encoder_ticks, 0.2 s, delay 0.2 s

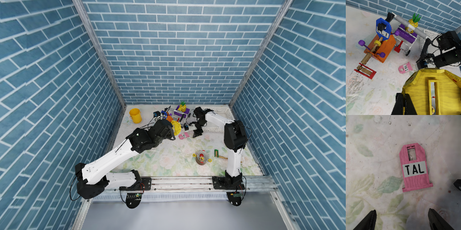R joints 21 117 91 -60 -20 -82, 354 -101 63, -7 35 -94, 97 24 1, 71. L joints -56 66 78 -56 -28 -53, 230 102 310, 74 -26 -62, -2 -93 37, 4. Camera -138 74 864, 65 -1 -76, -1 -100 1
2291,3382,3083,1366,1822,1114,71,1405,2797,2931,1409,1730,1447,4

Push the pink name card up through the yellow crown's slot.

2288,3478,3206,1296,1796,1021,73,1405,2797,2931,1409,1730,1447,0
